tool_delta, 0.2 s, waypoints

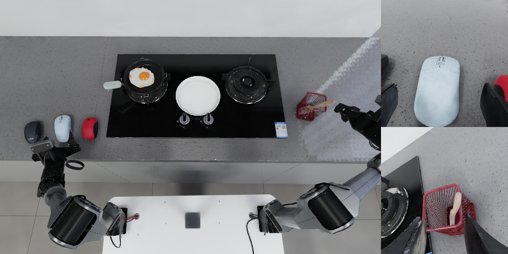R 504 713 334, -15 59 79, 84 50 -22, 35. L -490 831 278, -26 39 89, 96 6 26, 79. Camera 893, -1 93 36, 100 1 0

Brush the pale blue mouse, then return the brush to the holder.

R500500500500500500501 L500501500499500500501
